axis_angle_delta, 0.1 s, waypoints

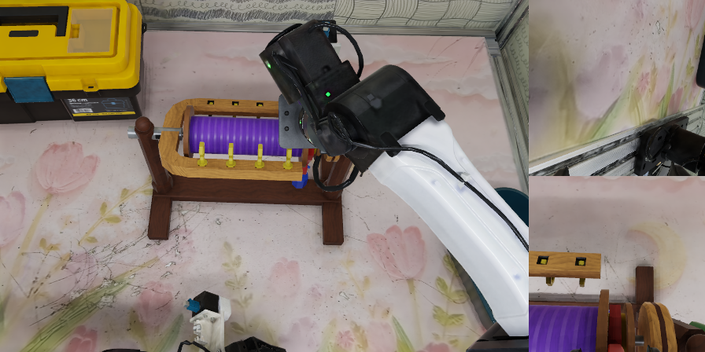R 358 -108 268, 56 -3 -83, 0 -100 4, 34. L 65 -47 76, 27 -70 -66, 22 -62 75, 52. Camera -3 -11 843, 43 -4 -90, -1 -100 4

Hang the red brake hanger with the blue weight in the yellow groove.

right position: -2.1 -0.2 3.3; rotation: 0.51 -0.82 0.25 6.2; gripper: 3.4
left position: -0.1 -0.1 0.0; rotation: 0.02 0.07 -1.00 0.3; gripper: 5.2
